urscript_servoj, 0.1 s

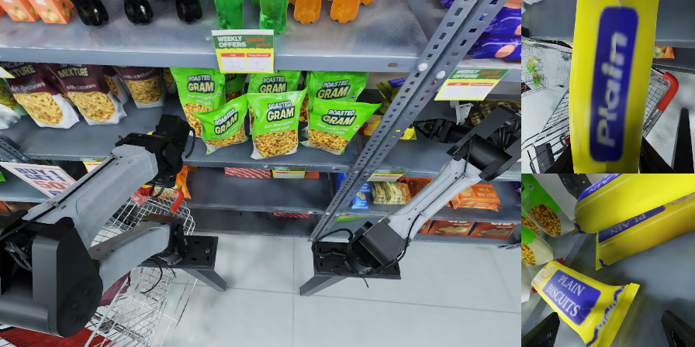R joints -50 152 124 -64 -67 -61, 434 -509 45, 70 60 -39, 39 -78 -50, 94. L joints -7 55 30 -52 -41 -7, 172 322 95, 24 63 -74, 17 -78 -60, 54. Camera -139 3 651, 51 2 -86, 5 -100 0
servoj([-0.8753, 2.6611, 2.1642, -1.1239, -1.1666, -1.0582]) # right
rq_move(1) # right
servoj([-0.1149, 0.9664, 0.5188, -0.9073, -0.7080, -0.1222]) # left
rq_move(110) # left

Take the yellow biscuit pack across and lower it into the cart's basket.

servoj([-0.8750, 2.6740, 2.1530, -1.1212, -1.2129, -1.0642]) # right
rq_move(0) # right
servoj([0.0191, 1.0610, 0.4017, -0.6786, -0.7545, -0.2243]) # left
rq_move(137) # left
